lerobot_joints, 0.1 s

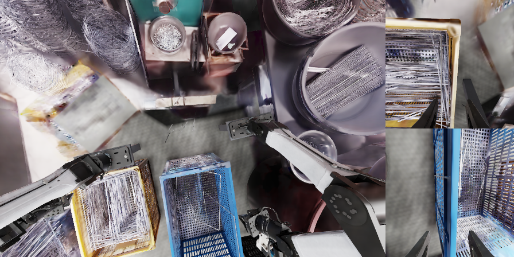R joints 171 117 69 -28 14 -9, -392 -204 -19, -18 28 -94, 6 96 27, 50. L joints 117 99 33 -22 3 27, -94 514 -60, 3 6 -100, 100 -1 3, 37. Camera 55 1 554, -2 -10 -99, -22 -97 10
{"right_j1.pos": 170.7, "right_j2.pos": 117.4, "right_j3.pos": 68.9, "right_j4.pos": -28.2, "right_j5.pos": 14.4, "right_j6.pos": -9.2, "right_grip.pos": 53, "left_j1.pos": 117.3, "left_j2.pos": 99.0, "left_j3.pos": 33.0, "left_j4.pos": -22.1, "left_j5.pos": 3.1, "left_j6.pos": 27.3, "left_grip.pos": 39}

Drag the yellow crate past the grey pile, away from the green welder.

{"right_j1.pos": 170.7, "right_j2.pos": 117.4, "right_j3.pos": 68.9, "right_j4.pos": -28.2, "right_j5.pos": 14.4, "right_j6.pos": -9.2, "right_grip.pos": 53, "left_j1.pos": 117.1, "left_j2.pos": 98.3, "left_j3.pos": 33.5, "left_j4.pos": -22.2, "left_j5.pos": 2.5, "left_j6.pos": 27.1, "left_grip.pos": 40}
